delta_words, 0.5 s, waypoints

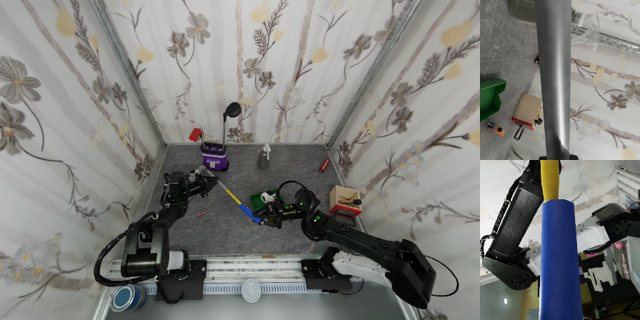R 68 635 247, -99 5 -13, 8 96 -28, 24. L -103 702 449, 83 17 53, 2 -96 29, 11. Camera 897, 1 78 63, 100 -1 0

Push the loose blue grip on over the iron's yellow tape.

R left 6 up 2 away 9 cw 5 tipright 1 close 24 L right 6 down 1 near 7 cw 3 close 11
